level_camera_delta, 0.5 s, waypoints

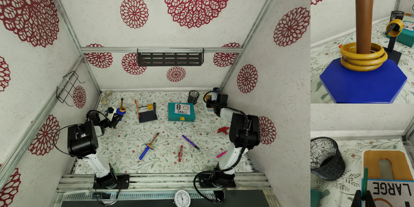R 427 754 658, 4 53 85, 100 0 -4, 4. L -251 769 523, 68 24 69, 71 1 -70, 19. Camera 885, 0 77 64, 100 0 0

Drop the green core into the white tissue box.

R542500532499498499496 L500500500500500500481
